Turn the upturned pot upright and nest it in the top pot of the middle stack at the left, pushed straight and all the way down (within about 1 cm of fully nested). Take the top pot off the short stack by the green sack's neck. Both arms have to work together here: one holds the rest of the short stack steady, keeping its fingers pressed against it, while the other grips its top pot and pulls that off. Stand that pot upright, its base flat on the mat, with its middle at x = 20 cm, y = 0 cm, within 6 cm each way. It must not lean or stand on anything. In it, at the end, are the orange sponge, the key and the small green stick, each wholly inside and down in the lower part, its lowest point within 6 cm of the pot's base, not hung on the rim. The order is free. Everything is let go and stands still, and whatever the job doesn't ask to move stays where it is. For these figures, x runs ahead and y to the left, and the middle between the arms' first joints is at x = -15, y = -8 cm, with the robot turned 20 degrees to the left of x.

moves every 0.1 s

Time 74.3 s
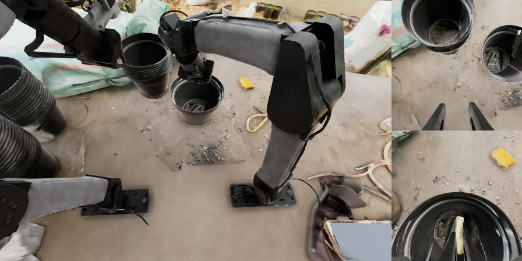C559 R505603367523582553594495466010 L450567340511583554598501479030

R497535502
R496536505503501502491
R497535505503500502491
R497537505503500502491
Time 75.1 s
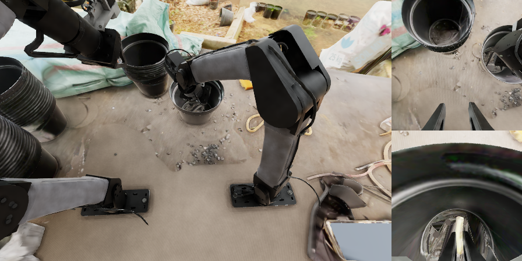C559 R505626367523582553594496466010 L450567340511583554598501479030

R498515504
R500515502
R500515501
R501512501
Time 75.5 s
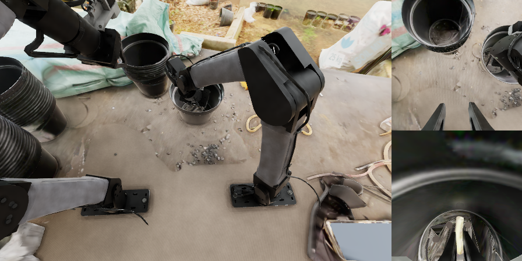C559 R504630367522581554594498465010 L450567340511583554598501479030

R501510501
R501509501
R502510500
R502511499
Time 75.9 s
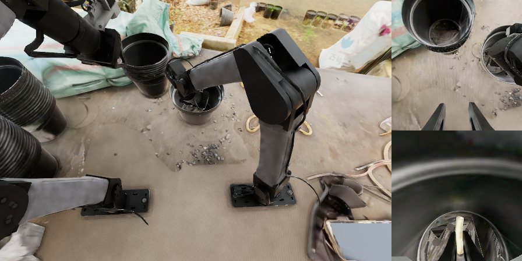C559 R504633367522581555594498465010 L450567340511583554598501479030

R503509499
R502505499
R502503499
R503502499
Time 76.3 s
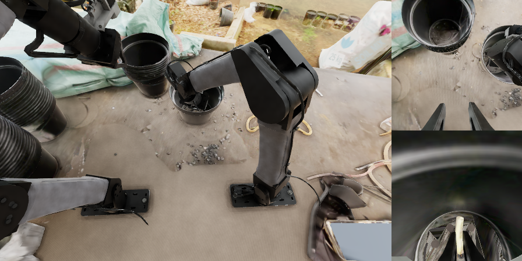C559 R504634368521581555594499465010 L450567340511583554598501479030

R503502499
R503502499
R503502499
R502501499
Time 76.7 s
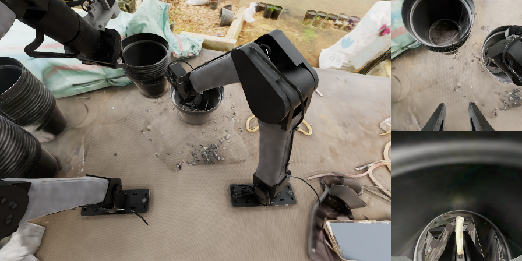C559 R504635367522581555594498465010 L450567340511583554598501479030

R502500500
hold
hold
hold
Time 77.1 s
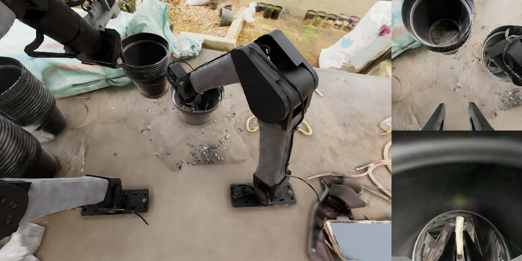C559 R504635367522581555594498465010 L450567340511583554598501479030

R500500500500500500540
R500500500500500500540
R500500500500500500540
R500500500500500500514
